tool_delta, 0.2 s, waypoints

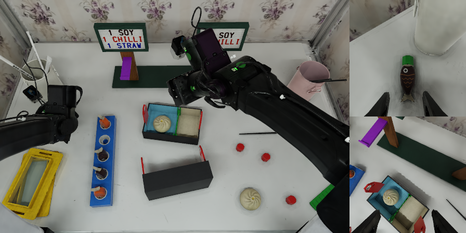R 22 525 388, -34 79 51, 86 5 51, 68. L -392 671 377, -57 66 49, 65 -1 76, 45. Camera 717, 0 87 49, 100 0 0

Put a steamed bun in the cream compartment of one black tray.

R477446540513459487501 L499500500500500501499
